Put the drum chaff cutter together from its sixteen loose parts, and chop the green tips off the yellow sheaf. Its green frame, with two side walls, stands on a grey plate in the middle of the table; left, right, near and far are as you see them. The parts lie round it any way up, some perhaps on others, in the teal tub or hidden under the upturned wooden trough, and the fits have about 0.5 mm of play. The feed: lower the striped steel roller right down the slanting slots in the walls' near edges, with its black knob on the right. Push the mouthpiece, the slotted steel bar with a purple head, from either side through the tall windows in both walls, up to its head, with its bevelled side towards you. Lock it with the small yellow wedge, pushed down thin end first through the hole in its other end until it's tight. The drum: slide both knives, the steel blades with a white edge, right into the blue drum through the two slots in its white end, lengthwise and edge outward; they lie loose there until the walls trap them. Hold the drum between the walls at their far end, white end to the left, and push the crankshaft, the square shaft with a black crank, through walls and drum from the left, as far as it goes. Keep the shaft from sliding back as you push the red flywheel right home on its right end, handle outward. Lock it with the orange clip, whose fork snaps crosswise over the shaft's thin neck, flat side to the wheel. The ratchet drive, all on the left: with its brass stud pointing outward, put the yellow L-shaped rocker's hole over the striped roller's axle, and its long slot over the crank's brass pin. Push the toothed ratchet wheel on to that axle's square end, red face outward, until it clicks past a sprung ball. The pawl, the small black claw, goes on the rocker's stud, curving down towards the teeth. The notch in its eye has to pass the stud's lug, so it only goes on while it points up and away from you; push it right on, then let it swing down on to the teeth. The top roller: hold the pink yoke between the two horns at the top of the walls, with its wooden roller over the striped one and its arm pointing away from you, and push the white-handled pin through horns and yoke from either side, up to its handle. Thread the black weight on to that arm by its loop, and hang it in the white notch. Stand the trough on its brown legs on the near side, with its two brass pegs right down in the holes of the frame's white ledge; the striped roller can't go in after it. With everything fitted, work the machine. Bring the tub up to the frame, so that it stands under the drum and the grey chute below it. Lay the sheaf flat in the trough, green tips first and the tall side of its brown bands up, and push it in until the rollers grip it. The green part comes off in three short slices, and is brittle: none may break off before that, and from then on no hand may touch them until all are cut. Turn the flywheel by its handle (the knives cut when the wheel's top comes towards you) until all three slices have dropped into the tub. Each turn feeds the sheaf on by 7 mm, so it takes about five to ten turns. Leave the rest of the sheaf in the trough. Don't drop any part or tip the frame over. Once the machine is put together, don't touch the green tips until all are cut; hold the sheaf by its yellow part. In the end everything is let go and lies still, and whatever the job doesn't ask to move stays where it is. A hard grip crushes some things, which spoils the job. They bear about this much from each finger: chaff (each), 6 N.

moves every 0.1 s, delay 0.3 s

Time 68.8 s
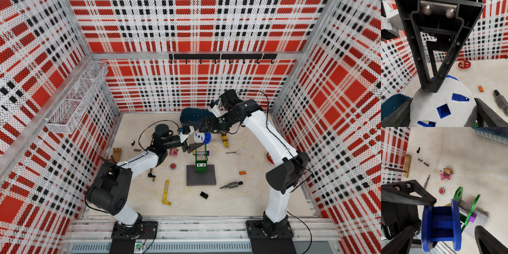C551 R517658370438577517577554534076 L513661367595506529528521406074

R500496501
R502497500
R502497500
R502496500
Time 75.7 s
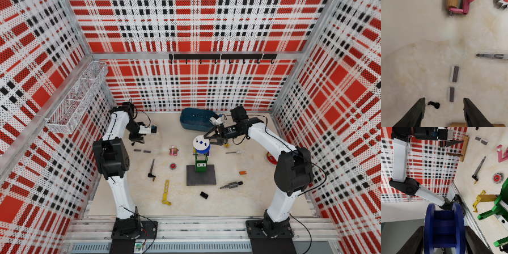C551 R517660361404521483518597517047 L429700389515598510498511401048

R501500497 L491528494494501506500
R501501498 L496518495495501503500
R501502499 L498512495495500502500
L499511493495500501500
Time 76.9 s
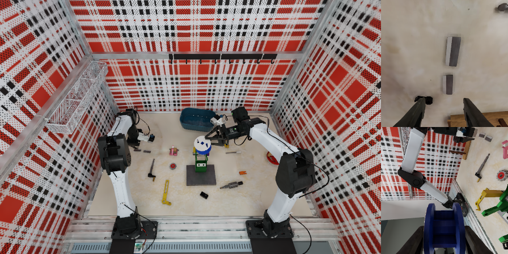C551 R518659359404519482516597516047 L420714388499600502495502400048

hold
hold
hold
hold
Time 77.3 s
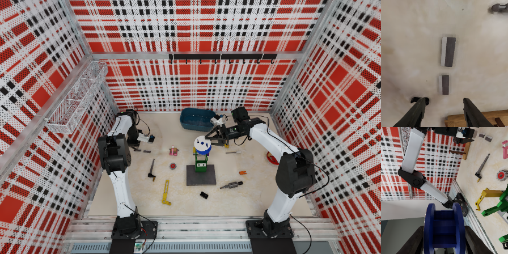C551 R518659359404519482516597516047 L420714387499600500495500400048

L501507501
L501514501
L502517501
L502517504
L502515507
L502513508503499500500
L502513507
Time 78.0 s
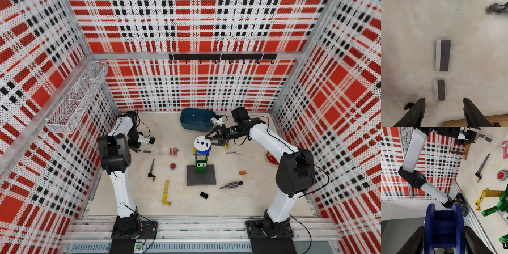C551 R518659359404519482516597516047 L421718385499600498495498400048

L502509507
L502509506
L502510506
L502511505
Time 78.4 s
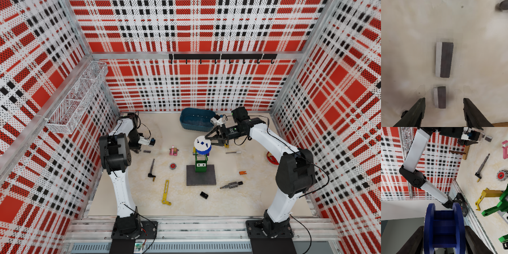C551 R518659359404519482516597516047 L421721385499600499495499400048

L502510505
L502506505
L502504505
L502503505
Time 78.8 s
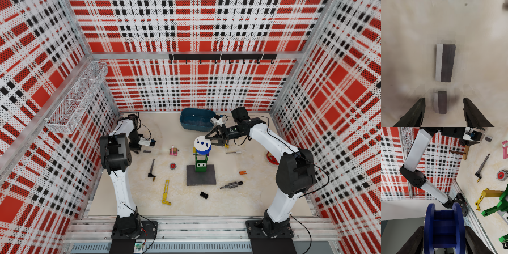C551 R518659359404519482516597516047 L421723386499600499495499400048

L502503504
L502502504
L502502504
L502501503
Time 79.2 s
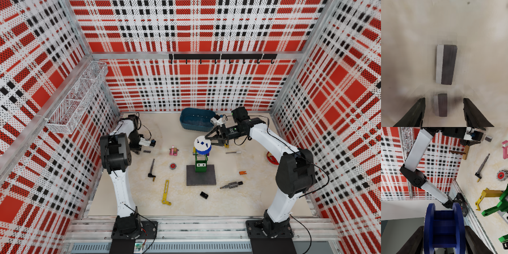C551 R518659359404519482516597516047 L421723386499600499495499400048

L502501502
hold
hold
L501502500
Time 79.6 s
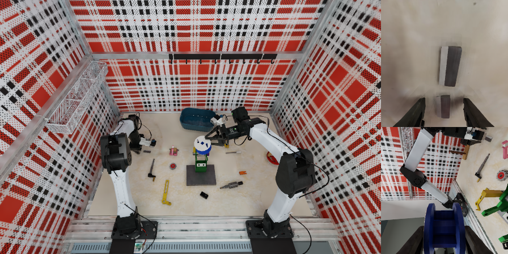C551 R518659359404519482516597516047 L421724387499600500495500400048

L502504500500501499500
L502506500
L502508499
L502506499
L502505499
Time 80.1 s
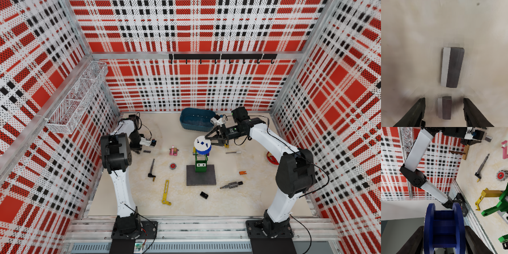C551 R518659359404519482517597516047 L421724387499600501495501400048

L502505499
L502505499
L502505499
L502505499
L502505499
L502504499
L502502498499501499460
L503499498499502498460
L503499496498502498478
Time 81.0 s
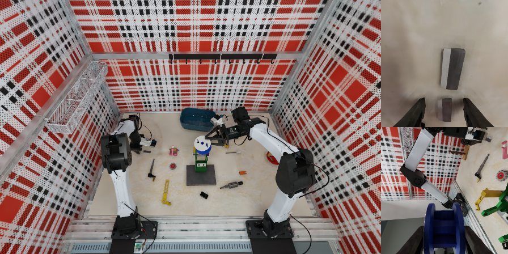C551 R518659359404519482517597516047 L421725387499600501495501400048

L503499496499502498491
L503499496499501498491
L503499496499501498491
L503499496
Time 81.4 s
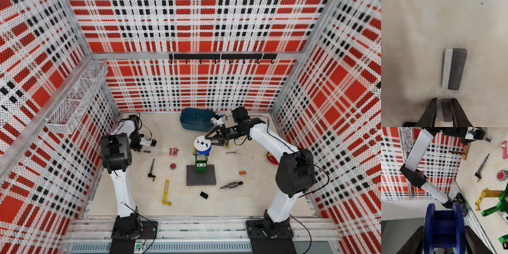C551 R518659359404519482517597516047 L421725388499600501495501400018

L503499496
L503499496
L502499496
L502499497
L502499497
L502499497
L502499497
L502499497
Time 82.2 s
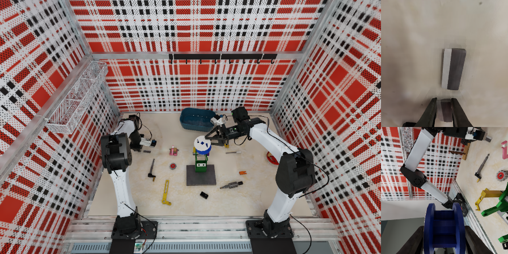C551 R518659359404519482517597516047 L421725387499600501494501400018

L501500498
hold
hold
hold
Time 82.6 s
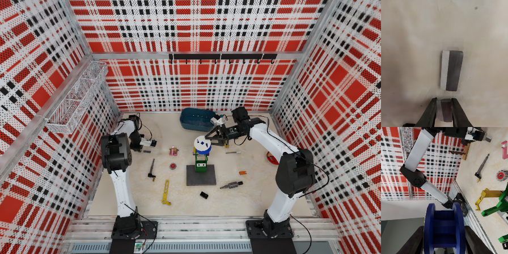C551 R518659359404519482517597516047 L422725387501600501494501400018

L500491499
L499483499499500501490
L504467498500499499490
L506451500502499497490
L518440501505497489490
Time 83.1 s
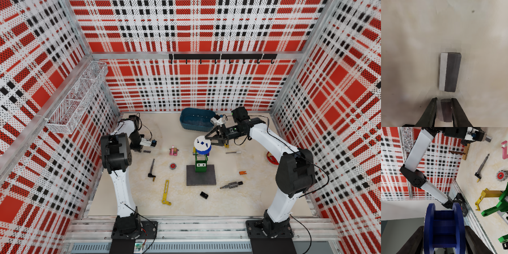C551 R518659359404519482517597516047 L423724385502600499494499400018

L530433498507496483490
L539434492506495477490
L544437489505495474490
L547441489504495472490
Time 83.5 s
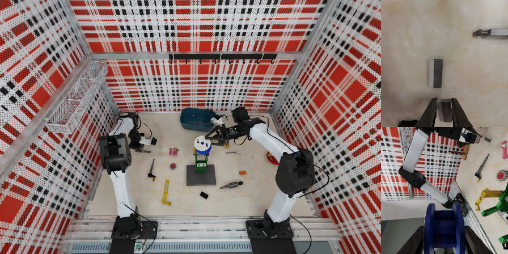C551 R518659359404519482517597516047 L428714382514599496495496400018

L549441490504495472490
L550441489504495471490
L551441487504495471490
L551441486504495470490
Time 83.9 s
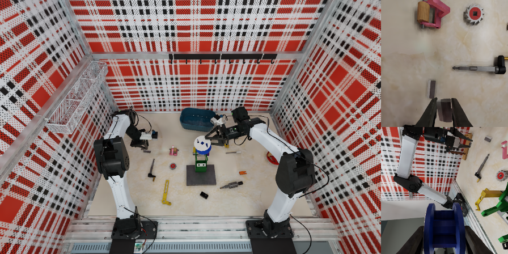C551 R518659359404519482517597516047 L444697376545589497499497400018

L551442485503495470490
L551442487504495469490
L551442488504495469490
L550441488504494469490
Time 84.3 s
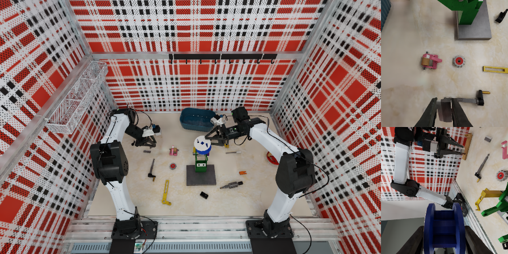C551 R518659359404519482517597516047 L459682370570572500503497400018

L549440491506494469490
L549439492507494468490
L548438493507495468490
L547436495508495468490
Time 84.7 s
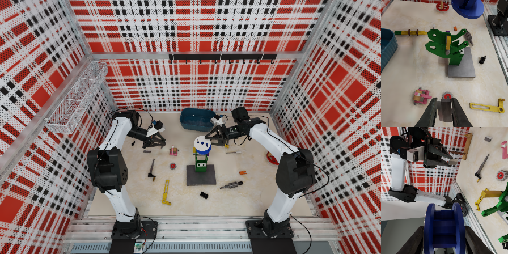C551 R518659359404519482517597516047 L472670363586551502507492401018

L546434497509495468490
L546429499510494467490
L550424498510493464490
L555424493511493462490
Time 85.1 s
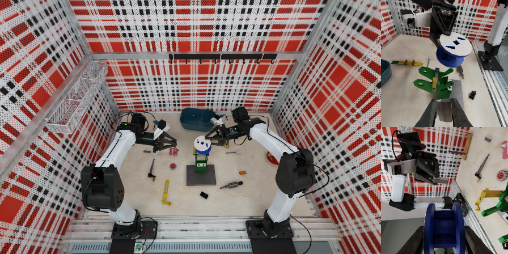C551 R518659359404519482517597516047 L487658356597523506510486401018

L560419487512492459490
L554429486513492461490
L546440487514491464490
L536446488515491467490
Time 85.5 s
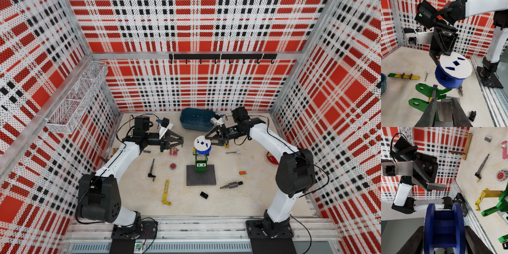C551 R518659359404519482517597516047 L494656358599513507510482402018

L527453490515492470490
L518455493515492474490
L510459497514492478490
R498500499 L507459498514495482490
